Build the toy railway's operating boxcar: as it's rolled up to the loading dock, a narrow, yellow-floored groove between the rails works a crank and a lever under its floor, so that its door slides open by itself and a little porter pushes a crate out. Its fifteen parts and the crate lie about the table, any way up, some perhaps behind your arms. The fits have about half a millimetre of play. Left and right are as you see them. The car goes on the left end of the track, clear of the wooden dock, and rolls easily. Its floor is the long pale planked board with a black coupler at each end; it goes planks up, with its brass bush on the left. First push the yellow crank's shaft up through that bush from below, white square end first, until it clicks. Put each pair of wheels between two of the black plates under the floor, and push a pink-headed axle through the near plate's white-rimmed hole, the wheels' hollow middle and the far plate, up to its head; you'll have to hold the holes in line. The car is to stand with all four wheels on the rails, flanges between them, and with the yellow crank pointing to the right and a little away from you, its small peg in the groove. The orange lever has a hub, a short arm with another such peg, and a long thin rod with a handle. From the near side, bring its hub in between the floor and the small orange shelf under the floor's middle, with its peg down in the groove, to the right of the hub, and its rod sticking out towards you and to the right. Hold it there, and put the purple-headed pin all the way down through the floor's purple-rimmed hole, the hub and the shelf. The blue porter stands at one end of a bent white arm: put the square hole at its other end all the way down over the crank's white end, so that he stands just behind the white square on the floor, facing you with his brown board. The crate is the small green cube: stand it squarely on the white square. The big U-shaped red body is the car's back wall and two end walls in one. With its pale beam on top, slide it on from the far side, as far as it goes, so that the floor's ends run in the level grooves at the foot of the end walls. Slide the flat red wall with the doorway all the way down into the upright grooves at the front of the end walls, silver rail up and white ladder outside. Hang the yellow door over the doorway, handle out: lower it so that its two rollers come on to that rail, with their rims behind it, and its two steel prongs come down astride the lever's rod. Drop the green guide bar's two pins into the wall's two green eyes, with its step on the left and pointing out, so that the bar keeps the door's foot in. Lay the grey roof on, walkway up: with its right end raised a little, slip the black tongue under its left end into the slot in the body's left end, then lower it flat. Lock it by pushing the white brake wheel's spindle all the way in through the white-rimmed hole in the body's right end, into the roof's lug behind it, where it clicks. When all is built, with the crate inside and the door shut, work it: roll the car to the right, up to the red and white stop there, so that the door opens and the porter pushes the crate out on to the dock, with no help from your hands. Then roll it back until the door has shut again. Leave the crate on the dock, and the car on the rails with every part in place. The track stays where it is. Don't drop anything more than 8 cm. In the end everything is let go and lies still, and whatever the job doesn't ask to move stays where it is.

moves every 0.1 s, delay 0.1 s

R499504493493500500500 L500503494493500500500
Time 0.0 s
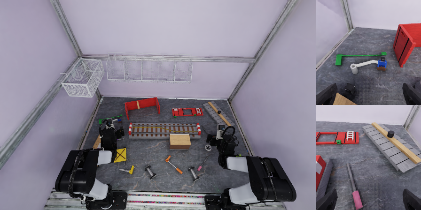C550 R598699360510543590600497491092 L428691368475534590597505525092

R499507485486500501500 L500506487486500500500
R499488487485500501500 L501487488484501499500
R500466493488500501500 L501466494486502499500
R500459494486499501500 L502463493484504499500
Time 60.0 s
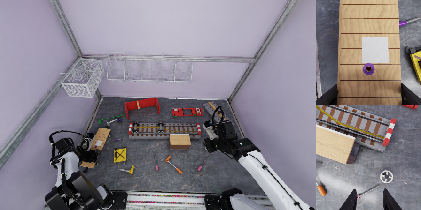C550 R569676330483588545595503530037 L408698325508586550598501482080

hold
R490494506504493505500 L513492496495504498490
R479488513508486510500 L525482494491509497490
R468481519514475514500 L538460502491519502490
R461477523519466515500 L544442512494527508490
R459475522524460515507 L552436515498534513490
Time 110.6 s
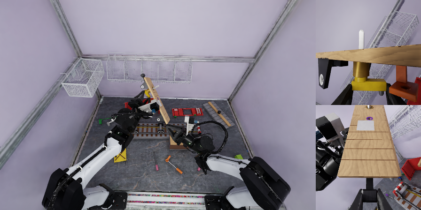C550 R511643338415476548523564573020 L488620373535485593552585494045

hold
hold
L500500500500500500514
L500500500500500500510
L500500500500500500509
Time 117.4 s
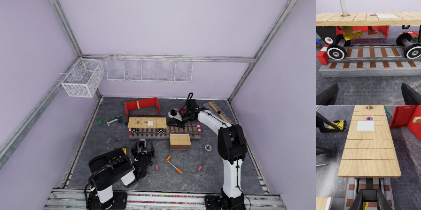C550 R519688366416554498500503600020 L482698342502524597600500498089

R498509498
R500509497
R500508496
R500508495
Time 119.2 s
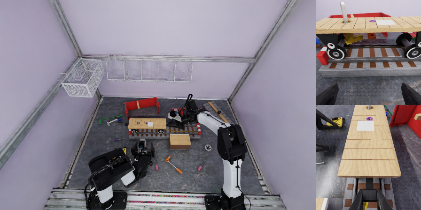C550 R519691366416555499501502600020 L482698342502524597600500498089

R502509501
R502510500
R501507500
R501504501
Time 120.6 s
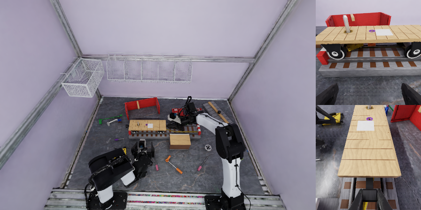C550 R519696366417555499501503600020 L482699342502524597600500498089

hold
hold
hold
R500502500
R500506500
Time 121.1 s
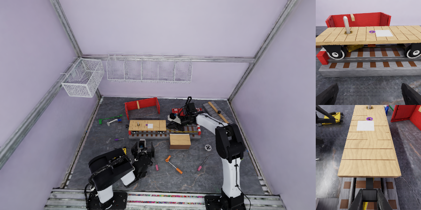C550 R519697366416555499501502600020 L482699342502524597600500498089

R500505500
R500504500
hold
hold
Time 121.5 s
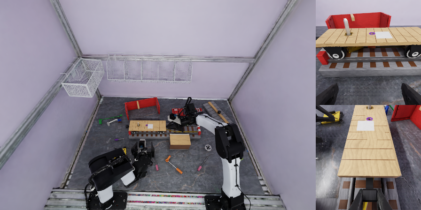C550 R519698366416555500501502600020 L482699342502524597600500498089

hold
L500508496495501505500
L499516491489502510500
L504509487487503509492
L509497485488504504492
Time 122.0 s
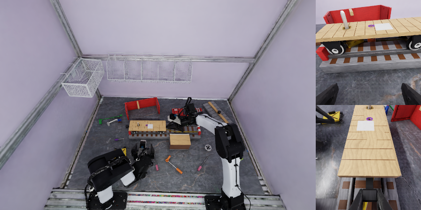C550 R519698366416554499500502600020 L481702339502532595600509495086

L512488483488504500488
L509489480487503499492
L504495474485503500489
L500499469484502501492
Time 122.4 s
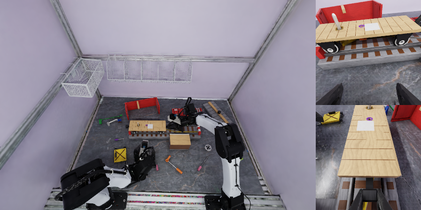C550 R519698366416554499500502600020 L486697334508538592599505490073

L496503464482501502488
L494504461482500502492
L492508457480498502487
L490512453479496503491
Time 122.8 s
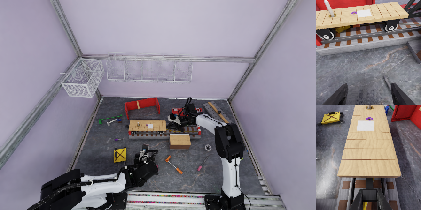C550 R519698366416554499500502600020 L487696323512552584599503484058

L500515452479493502487
L509516453480490501491
L519516460484487501495
L523514467488485500500
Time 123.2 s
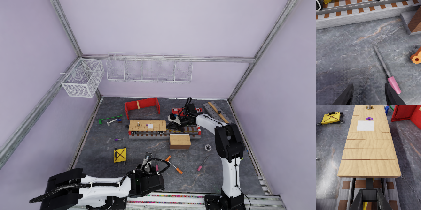C550 R519698366416554499500502600020 L491702308510568572599504483044

L520507478493486498500
L515502486497489496500
L505497495499492497500
L499496499500494499500
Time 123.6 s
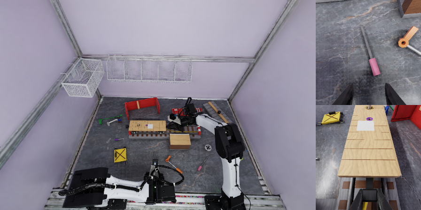C550 R519698366416554499500502600020 L500706299504574567600501493044

L498495501500496500500
L498494501
L499494501
L499494502
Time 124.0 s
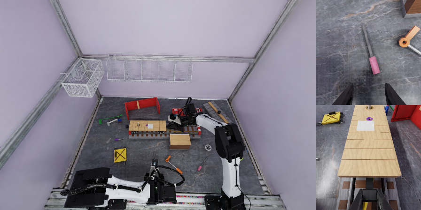C550 R519698366416554499500502600020 L499706299503575566600500495044

L499495502
L498497501
L498498501
L500498501
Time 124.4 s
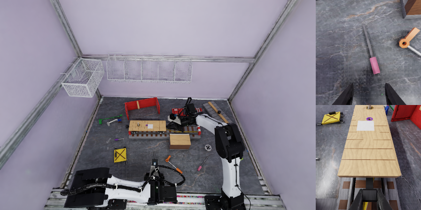C550 R519698366416554499500502600020 L499705299502575566600501496044

L501498502
L501498501
hold
hold
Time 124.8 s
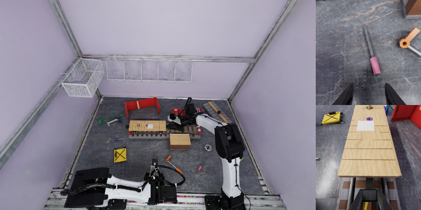C550 R519698366416554499500502600020 L499705299501575566600501496044

L499501503501494502500
L498504505500487505500
L508507509500482501505
L515510513501479497505
L509515517502483495500
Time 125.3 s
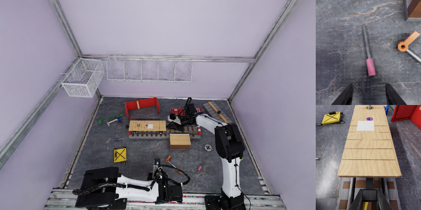C550 R519698366416554499500502600020 L503706300494575566600502507046

L503519519502488496500
L491520517501493500500
L486519514500497503500
L486514508500499505500
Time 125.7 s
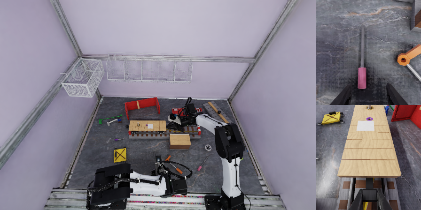C550 R519698366416554499500502600020 L505710305489575565598497520048

L489510504500500505500
L493508502500501504500
L494507502500501503500
L494506502500501503500
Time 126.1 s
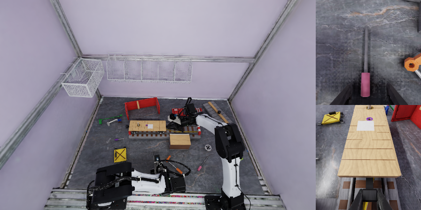C550 R519698366416554499500502600020 L504711307487575565598498521048

L493506502500501504500
L493506501500501504500
L495504501
L497501501
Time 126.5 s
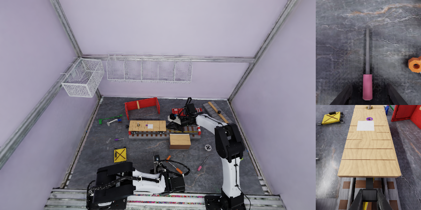C550 R519698366416554499500502600020 L502713307486575565598501520048

hold
hold
hold
hold
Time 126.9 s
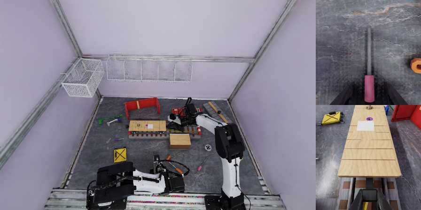C550 R519698366416554499500502600020 L502713307486574565598502520048

L500500500500500500460
L500500499500500500460
L500500499500500500472
L500500499500499500488
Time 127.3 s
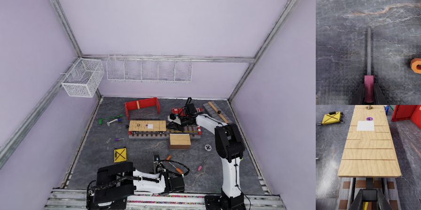C550 R519698366416554499500502600020 L502713307486574565598502520013

L500500499500500500488
L500500500500500500488
L497488499499500502490
L493476498499500504490
L498471498499500501490
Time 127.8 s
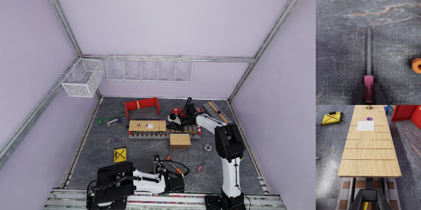C550 R519698366416554499500502600020 L501713307484574565598504520012

L506468500500500496490
L508477501501500495490
L506486500500500497490
L504491500
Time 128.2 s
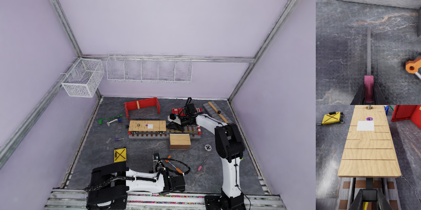C550 R519698366416554499500502600020 L501706307484574565598503520012

L505492500
L506492500
L506492500
L505493500
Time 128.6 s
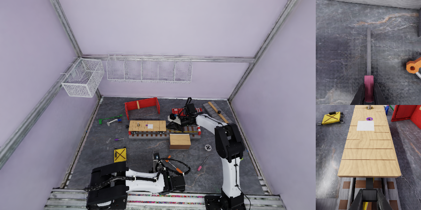C550 R519698366416554499500502600020 L501706307484574565598504520012

L503495499
L502497499
L501499499
hold
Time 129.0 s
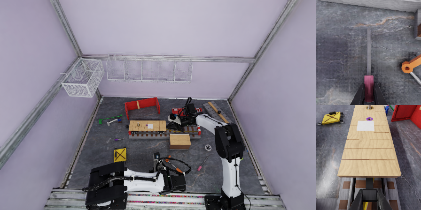C550 R519698366416554499500502600020 L502704307485574565598502520012

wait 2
L489499508501502506490
L478498517503505513490
L457495526503508526490
L439493532502512538490
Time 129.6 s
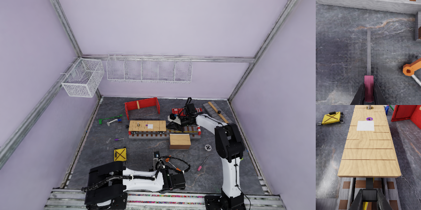C550 R519698366416554499500502600020 L499704310483573566598506519012

L434490532500514544490
L435486529498515546490
L444487530498514542490
L449489532498513537490
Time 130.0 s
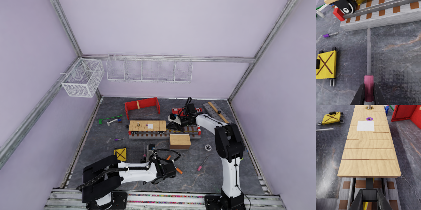C550 R519698366416554499500502600020 L481701320464564568591540511012

L456495529497510530490
L462499526497508524490
L474501518498507518490
L480502511498506514490
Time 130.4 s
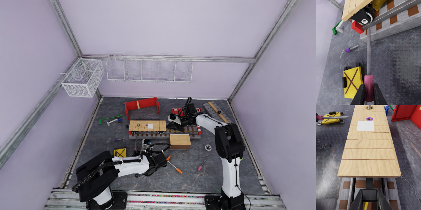C550 R519698366416554499500502600020 L466700328452555569577564503012

L490501506499505510490
L494500504500503506490
L496499503501502504490
L496500503502501504490
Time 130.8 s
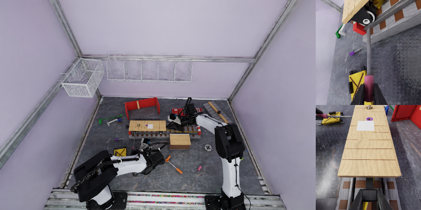C550 R519698366416554499500502600020 L464700330451553569572569498012

L495500502502501503490
L495500502502500503490
L496501501
L498500501
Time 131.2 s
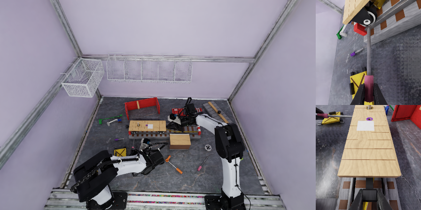C550 R519698366416554499500502600020 L463700330450551570571571498012

hold
L499501500
L499502500
L499502500
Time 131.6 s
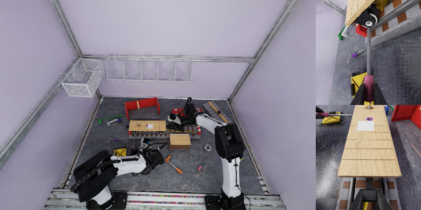C550 R519698366416554499500502600020 L463700331450550571570571499012

L499502499
L499502499
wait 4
R499500499 L501500503501501499490
R497500498 L501499505503501498490
R497500498 L500498505503501499490
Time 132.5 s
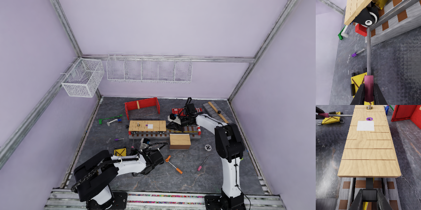C550 R519698366416554499500502600020 L462701331450550571570572499013

R497500498 L500497504
L502495504
L502495503
L502495503
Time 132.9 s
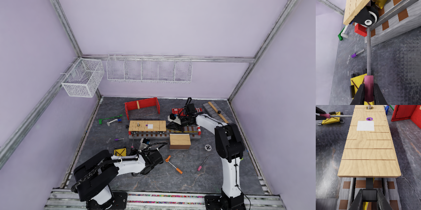C550 R519698366416554499501503600020 L462701331450549571569572499013

L502495502
L502496502
L501496501
L501497501
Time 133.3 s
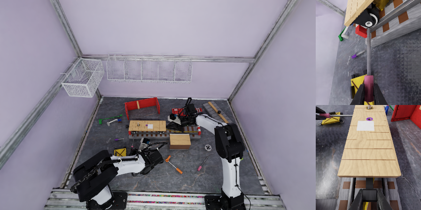C550 R519698366416554499501503600020 L462700332450549572570572500013

hold
hold
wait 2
L500501503
L500501505500501501490
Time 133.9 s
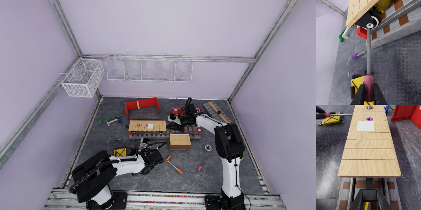C550 R519698366416554499501503600020 L462700332451549572570571500013

L500501505
L501501503
hold
L500502499
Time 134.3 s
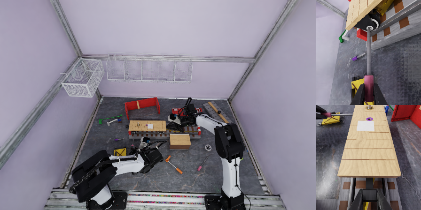C550 R519698366416554499501503600020 L463699333451548573570571500013

L500502499
L500502499
L500502499
L499502499
L500502499
hold
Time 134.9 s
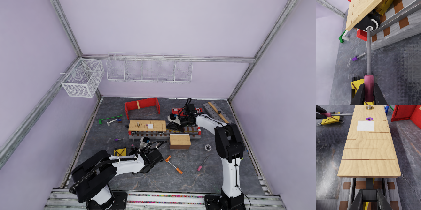C550 R519698366416554499501503600020 L462700333451548573570571500013

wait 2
L500502500
L499502500
L499502500
hold
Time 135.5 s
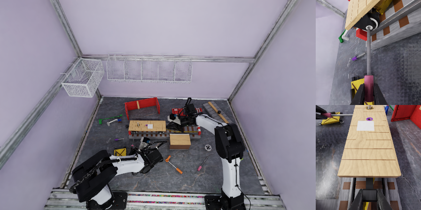C550 R519698366416554499501503600020 L462700333451548573570572500013

hold
hold
L500500503500500499490
L501500506
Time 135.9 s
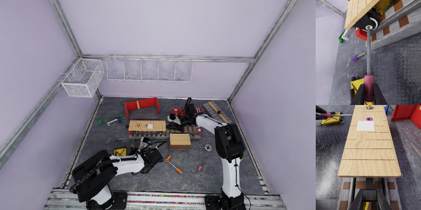C550 R519698366416554499501503600020 L462700333451548573570571500013

L501499507
L501499508
L500499508
L501499508
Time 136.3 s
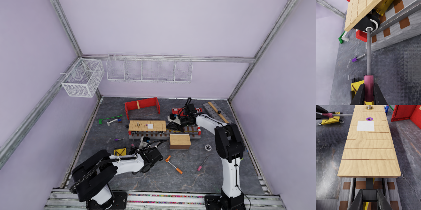C550 R519698366416554499501503600020 L462700335451548573569572499013

L501499506
L502499505
L502499504
L502499503
